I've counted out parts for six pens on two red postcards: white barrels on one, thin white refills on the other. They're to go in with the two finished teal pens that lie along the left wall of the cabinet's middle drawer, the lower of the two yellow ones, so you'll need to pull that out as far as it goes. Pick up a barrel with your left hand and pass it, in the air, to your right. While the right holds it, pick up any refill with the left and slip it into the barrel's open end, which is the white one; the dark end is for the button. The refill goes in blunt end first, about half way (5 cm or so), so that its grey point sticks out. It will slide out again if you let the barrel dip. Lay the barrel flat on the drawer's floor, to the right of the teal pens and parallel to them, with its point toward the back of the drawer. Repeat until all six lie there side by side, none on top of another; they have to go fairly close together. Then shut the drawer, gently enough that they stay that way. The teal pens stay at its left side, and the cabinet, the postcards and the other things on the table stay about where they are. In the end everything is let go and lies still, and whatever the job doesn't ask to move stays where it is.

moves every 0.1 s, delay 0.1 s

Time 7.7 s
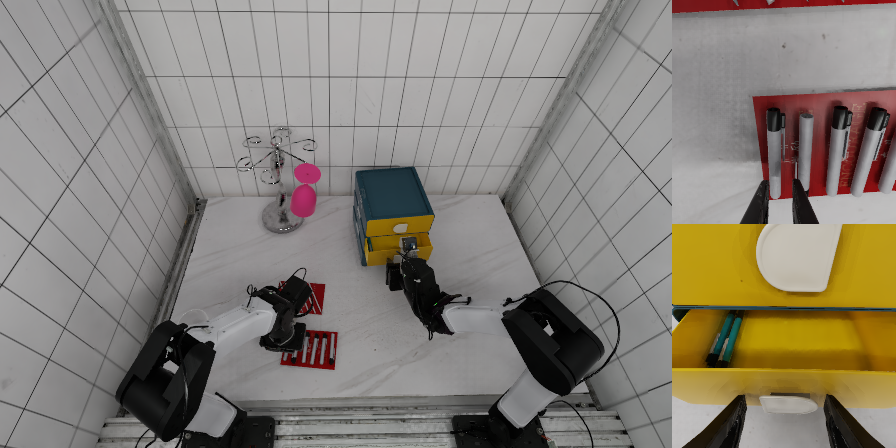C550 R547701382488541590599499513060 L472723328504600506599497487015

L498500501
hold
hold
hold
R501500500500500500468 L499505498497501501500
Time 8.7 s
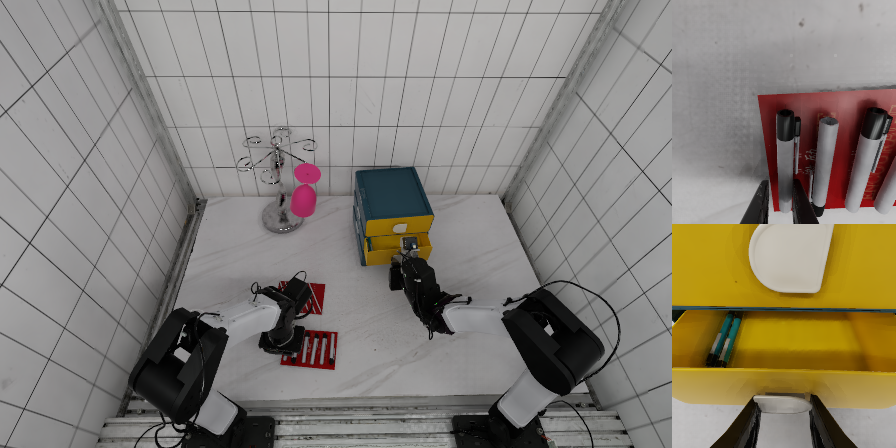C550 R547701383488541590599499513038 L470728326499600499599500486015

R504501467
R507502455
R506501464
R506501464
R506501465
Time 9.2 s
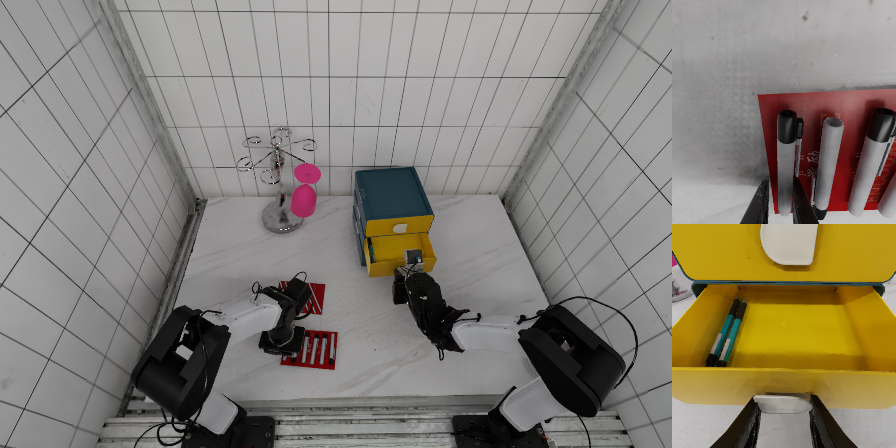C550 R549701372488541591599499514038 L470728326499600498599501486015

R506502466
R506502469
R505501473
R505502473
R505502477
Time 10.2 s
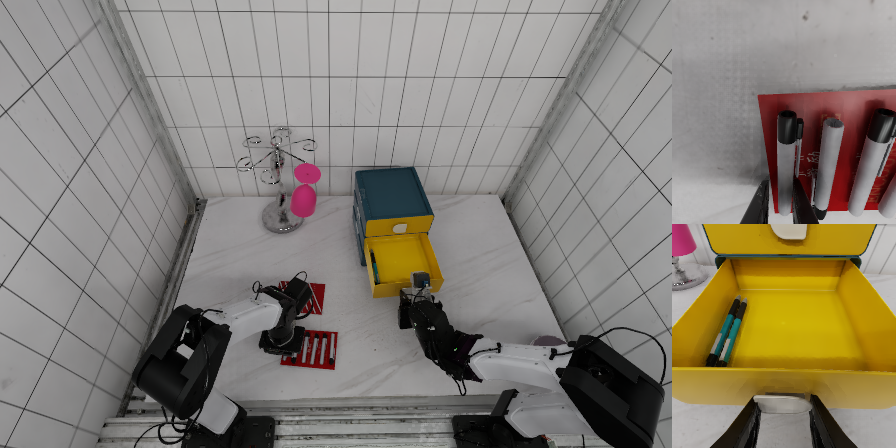C550 R550701357488541591599499513038 L470728326499600497599501486015

R504501487 L501500500500500499485
R505501486 L499500500501500500492
R505501488 L500500500501500500492
R504501492 L499500500501500500492
R504501494
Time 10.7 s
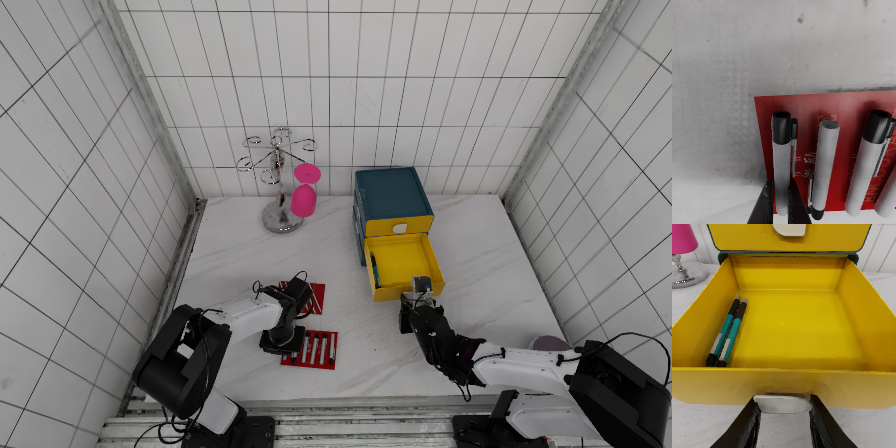C550 R551701354488541591599499513038 L470728326500600497599500486009

R504501494
R504501494
R504501494
R504501496
R503501498
R502501499
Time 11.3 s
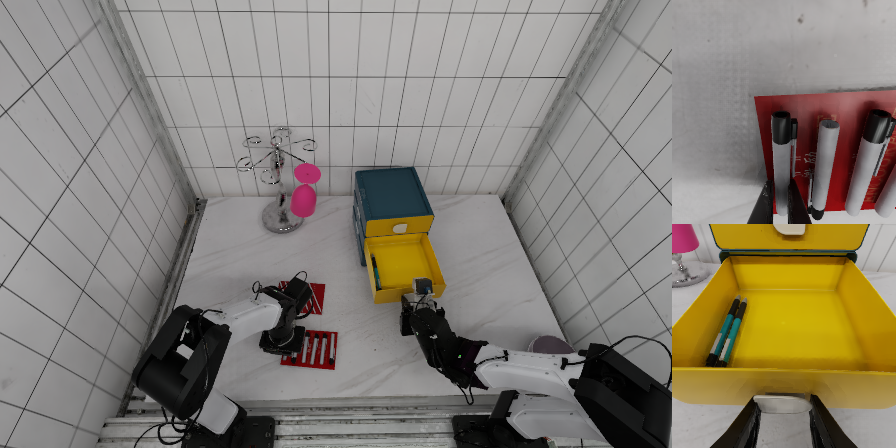C550 R551701352488541590599499513038 L470728326500600498599500486009

R502501500
R502501500
R502501500
R502501500
R502501500
R502501500
R502501500
R502501500
R502501500
R502501500
R502501500
R502501500
R502501500
R502501500
R502501500
hold
R501501500499500499515 L502492504504500498492
R501501500499500499515 L504483509508500496492
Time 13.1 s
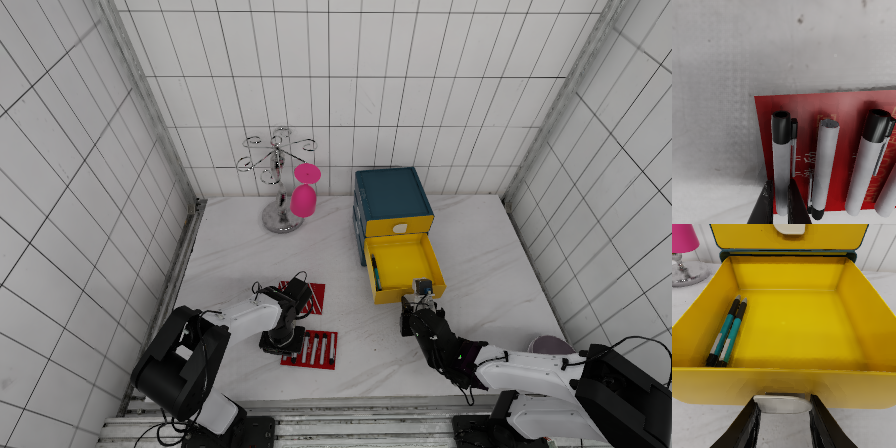C550 R551701352488541591599499513039 L470728326500600498599500486009

R499498490497499499511 L506474509508503495492
R494493481495495500500 L509467510507506495492
R485488481484490500500 L516468509508519494492
R477486486473485499500 L523469511510530493492
R467486491462479499500 L529470511513540492492
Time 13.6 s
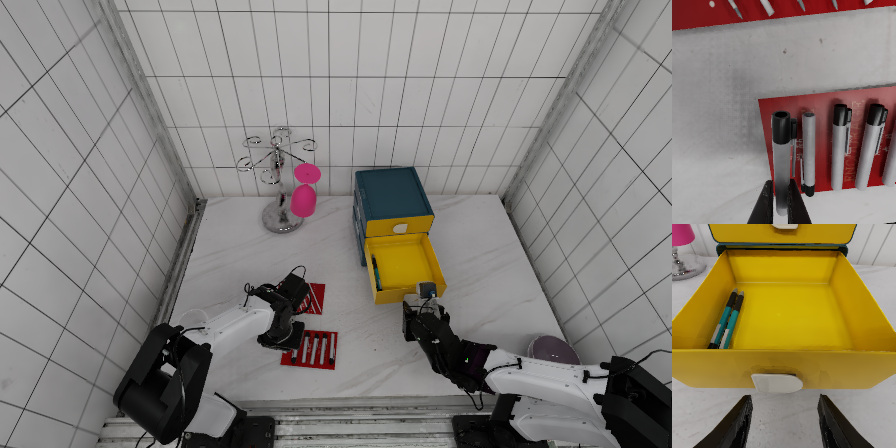C550 R552698348489546588599499513051 L472721329504600508597498478009

R465492488455473499500 L533469513515545492492
R466503482451468499500 L536468515518548492492
R464508475449464501500 L539466517520549492492
R462504471450461505479 L541464519523549493492
R460497469452460510479 L542463520525549493492
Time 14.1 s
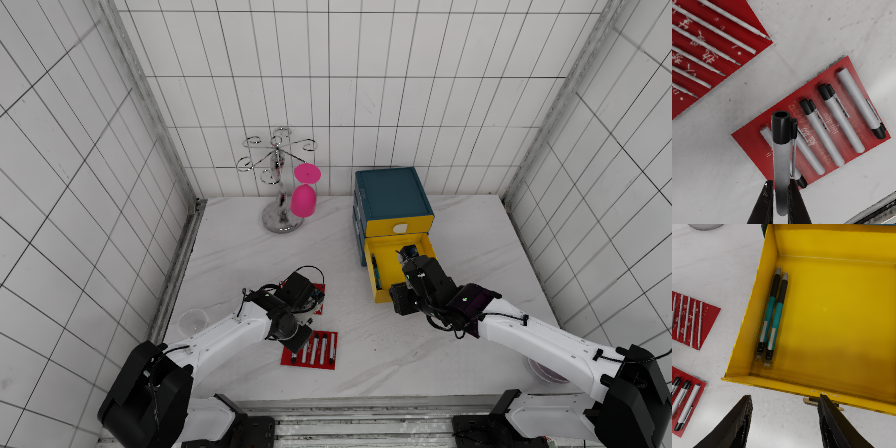C550 R542690352472579554594511532047 L479714331514597519573503432009

R459491468454460515488 L543462520527549494492
R460485467455460518500 L543461520528548495492
R461481467457462522500 L544459520530548496492
R463477468459464525500 L544458520531547497492
R470479468465470525500 L545456520534546498492
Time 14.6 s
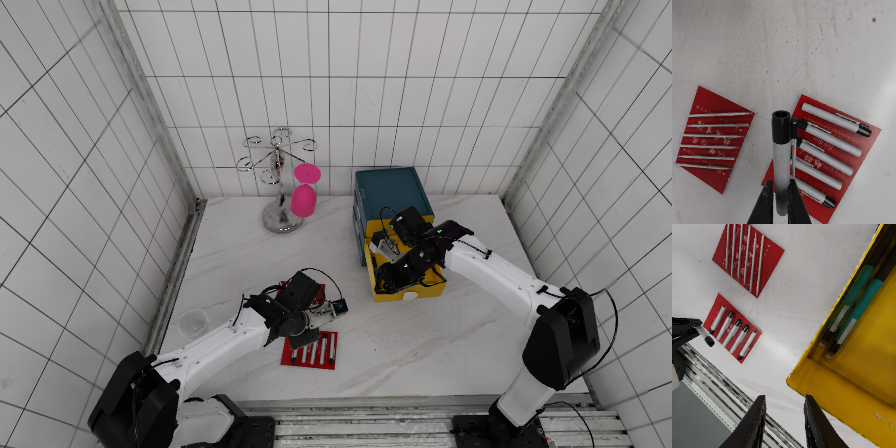C550 R531688351456590502578537550031 L488707335527591531531522408009

R475479471471476524500 L546454520535545499492
R484481473479484519500 L546453520537544500492
R488481480486490515500 L544453520538542501492
R491483486491494513500 L543452520540539502492
R491485491494496511500 L542452520540537503492
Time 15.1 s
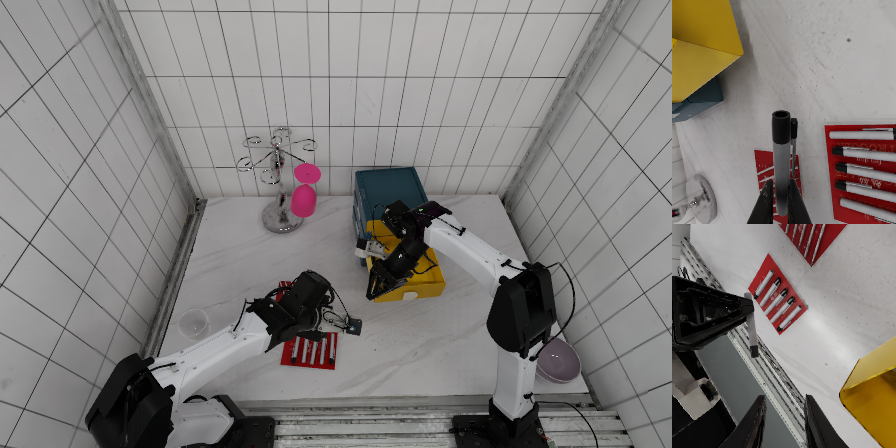C550 R525686345448578465559562552031 L500700340541581542481553417009

R491487494495497511500 L539461520534529502492
R491488495495498510500 L536471521527522500492
R491489496495498509500 L529479517518514498492
R492491497496499507500 L522481512512509496492
R494495497497499505500 L517479508508506495492
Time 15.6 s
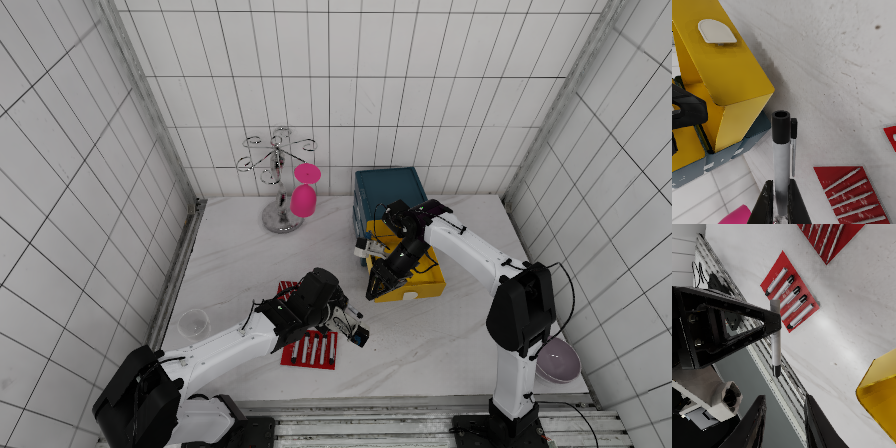C550 R524684344444574461553567551031 L509694346550569552452572450009

R496497497498500504500 L515480505506505494492
R498498499 L514482504504504494492
L514482504504504494492
L513484503503504495492
R501502500 L511487502502503496492
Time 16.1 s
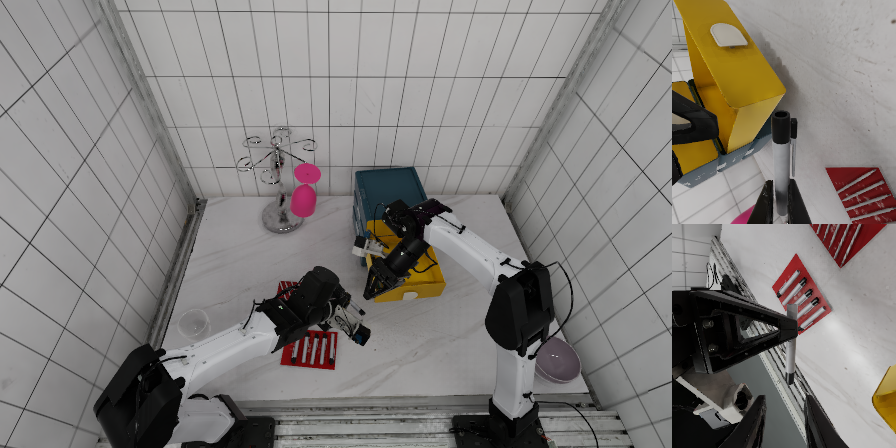C550 R522682343441570459550571550031 L511691347552566554452575455009

R501502500 L507493500501502497492
R501502500 L503499499
L500502499
L499503499
L499503499
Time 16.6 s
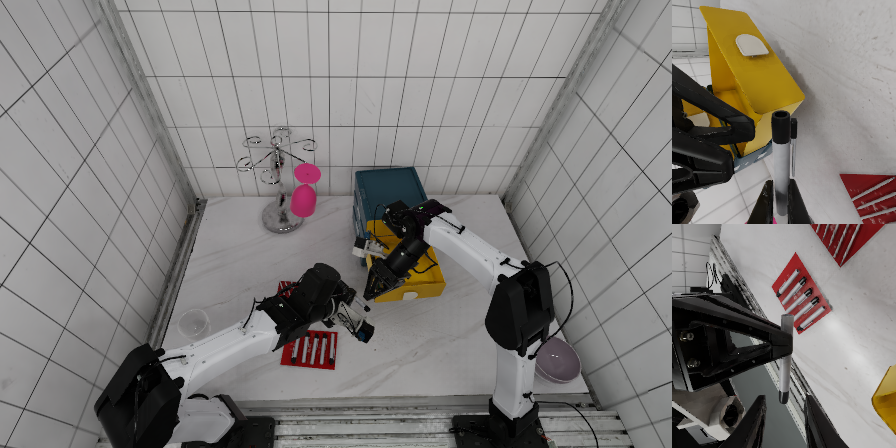C550 R522683343441570459550571549031 L513688348556563554454578457009

L499502499
L499502499
L498503499
L498502500
L498502500
L498502500
L498502500
L498502500
L498502500
L498502500
L498502500
L499502499
R497503497 L499502499
R495506495 L499502499
R493508493 L499502500
